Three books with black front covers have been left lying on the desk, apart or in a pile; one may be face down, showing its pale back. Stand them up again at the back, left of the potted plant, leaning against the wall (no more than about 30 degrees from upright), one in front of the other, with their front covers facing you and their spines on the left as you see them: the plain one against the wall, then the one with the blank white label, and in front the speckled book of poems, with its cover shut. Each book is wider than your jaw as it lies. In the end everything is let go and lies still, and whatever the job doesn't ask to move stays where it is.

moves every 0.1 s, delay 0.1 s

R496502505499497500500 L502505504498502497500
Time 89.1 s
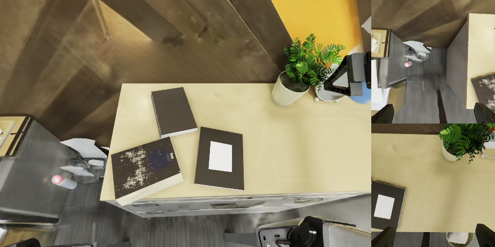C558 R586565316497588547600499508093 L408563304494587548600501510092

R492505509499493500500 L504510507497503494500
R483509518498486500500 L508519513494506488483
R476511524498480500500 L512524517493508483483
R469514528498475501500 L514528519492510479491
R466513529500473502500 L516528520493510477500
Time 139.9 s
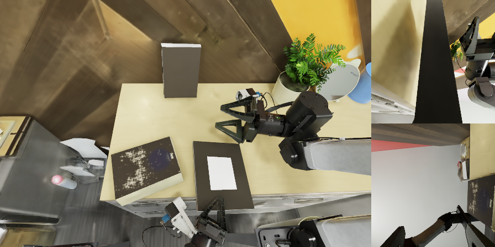C558 R526596315401502516501600492070 L530625271546508588506400506020

R525496518508501499500 L479487521502497505490
R527492519511499499500 L474484525502497507490
R524488517513498499500 L476487522502498509490
R519489513512498499500 L475489521502499510490
R515491509510497499500 L475491520501499510490
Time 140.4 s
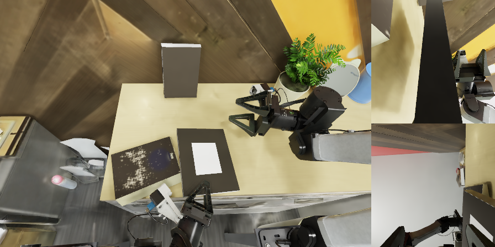C558 R537596322402502520501600496070 L519619280539509592508401506020

R513491509510497499500 L472491521501499510490
R509492508508498499500 L482495514501500507490
R504492505507498500500 L481495513501500506490
R500492504506498500500 L478497513501500507490
R500494504 L470493518501498507490
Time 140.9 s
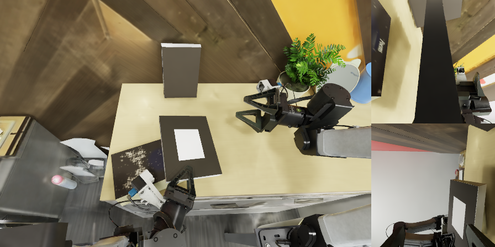C558 R541595323402501519502600504070 L508615288533510594514401506020

R500495504 L480495513501499506490
R500494505 L480495513500499504490
R500495505 L478496513500500504490
R500497503 L470494518500499503490
L480497513500500503490
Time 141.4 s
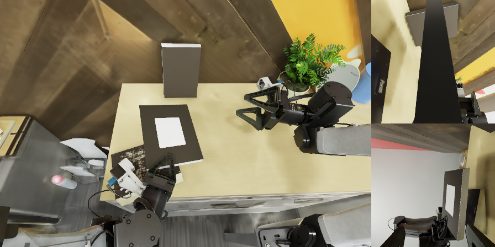C558 R541594324402500518501600506070 L495610296527510596514401506020

L490491515501505500490
L497485519502510496490
L500485517502510496490
L520484510503517496490
L540486505504523497490
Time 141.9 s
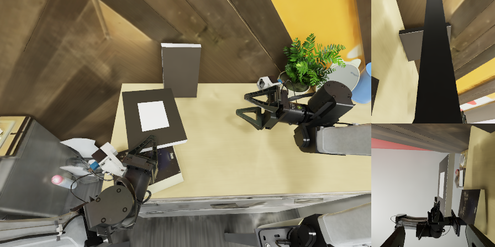C558 R541594324402500518501600506070 L486604304525506597506400505020

L541489502504523499490
L546488500505522499490
L547490500505521500490
L547491500505520500490
L540492500505517500490
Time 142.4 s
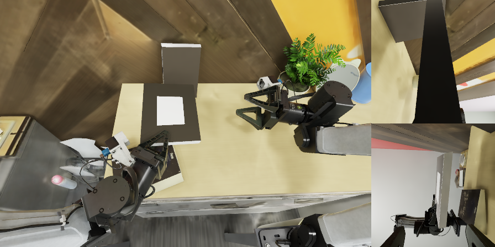C558 R541594324402500518501600506070 L496600305544502590502400501020

L535492499505515500490
L531493499504514501490
L529493499504513500490
L528493499504512500490
L527495499504511501490
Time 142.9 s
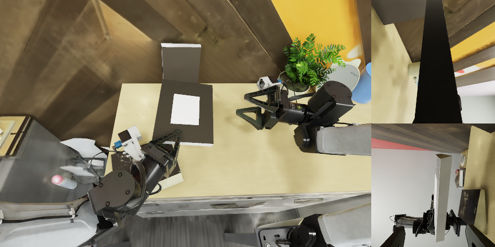C558 R541594324402500518501600506070 L503599305555499583501400498020

L526494499504510500490
L525493500505509500490
L523493500505509500490
L520494500504508500490
L518494500504506500490
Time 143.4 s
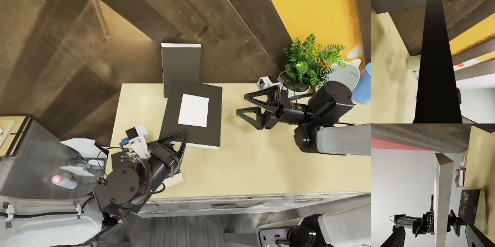C558 R541594324402500518501600506070 L507598304561498580501400497020

L516494501504505500490
L515495501504505500490
L515495501503505500490
L515495501503505500490
L512496500503504500490
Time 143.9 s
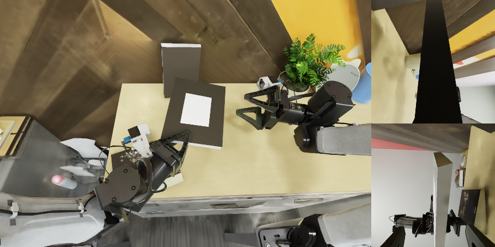C558 R541594324402500518501600506070 L509598304562497578500400496020

L508498499502503500490
L504500500
hold
hold
hold
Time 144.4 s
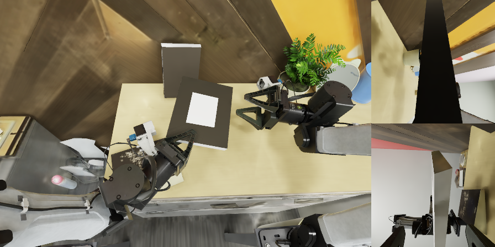C558 R541594324402500518501600506070 L511597304565496576500400494020

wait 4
R491500502
R483500504
R476500506
R476500507500501500500
R483500508
R486500508
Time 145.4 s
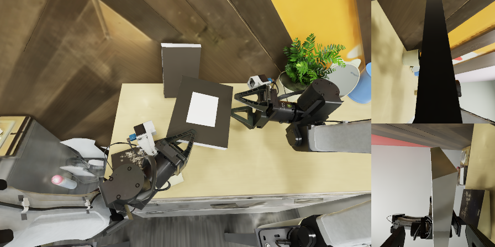C558 R535594324401500514501600506070 L512597304565495576500400494020

R487500507
R486499506
R489500506
R491500506
R491500506
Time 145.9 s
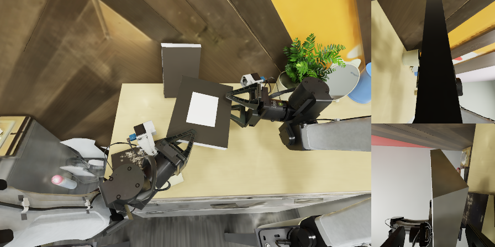C558 R530594326401501515502600506070 L512597304565495576500400494020

R490499505
R490499505
R493500504
R496500504
R497500503
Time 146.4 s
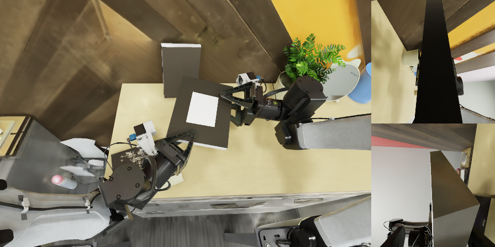C558 R527594326401501516502600506070 L512597304565495576500400494020

R498500503500501500460
R498500502500501500460
R498500502500501500460
R498500501500501500470
R498499500500500500481 L499503499
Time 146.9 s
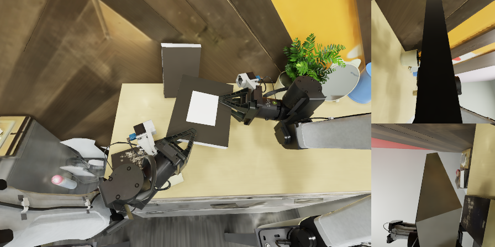C558 R527595327401501517502600506020 L512596304565494576499400493020

R498499500500500500481 L499503499
R499499500500500500481 L499503499
L499503499
L499503499
L499503499
L499503499
L499502499
L499503499
L499502499
L499502499
L500502499
L500502499
L499502499
L500502499
L500502499
L499502499500500502530
L500502499500500502530
L500501499500500501523
